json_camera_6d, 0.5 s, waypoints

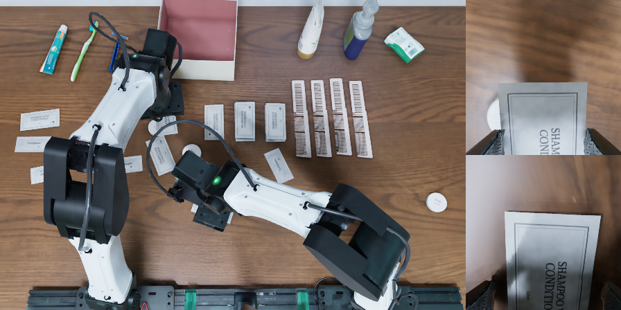R -45 118 886, -16 29 94, 31 -90 32, 61. L -159 -106 900, -5 14 99, 99 -15 7, 46. Camera 891, 1 -32 -95
{"right": {"position": [-0.045, 0.118, 0.886], "rotation": [-0.938, -0.342, -0.058, 0.306, -0.895, 0.324], "gripper": 0.061}, "left": {"position": [-0.159, -0.106, 0.900], "rotation": [-0.153, -0.980, 0.126, 0.987, -0.145, 0.072], "gripper": 0.046}}

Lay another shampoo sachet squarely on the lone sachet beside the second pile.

{"right": {"position": [-0.045, 0.118, 0.886], "rotation": [-0.937, -0.345, -0.057, 0.309, -0.894, 0.324], "gripper": 0.062}, "left": {"position": [-0.075, -0.115, 0.901], "rotation": [-0.065, -0.992, 0.106, 0.997, -0.061, 0.039], "gripper": 0.041}}
